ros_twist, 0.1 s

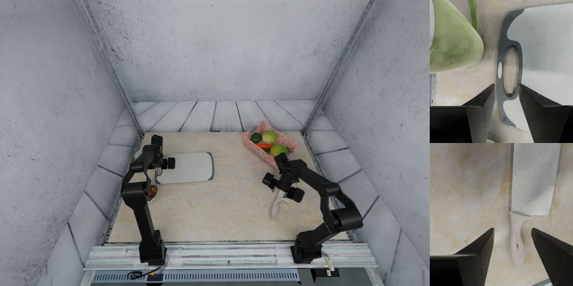R 259 -265 59, 0 -1 -100, -58 -81 1, 48. L 428 383 52, 24 24 -94, 13 -97 -22, 30. Camera -128 57 902, 66 0 -76, -1 -100 -1

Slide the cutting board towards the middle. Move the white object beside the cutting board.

right_twist: {linear: {x: -0.044, y: -0.003, z: 0.006}, angular: {x: -0.01, y: -0.02, z: -0.02}}
right_gripper: {position: 0.048}
left_twist: {linear: {x: -0.058, y: 0.043, z: -0.005}, angular: {x: -0.22, y: -0.71, z: -0.16}}
left_gripper: {position: 0.030}
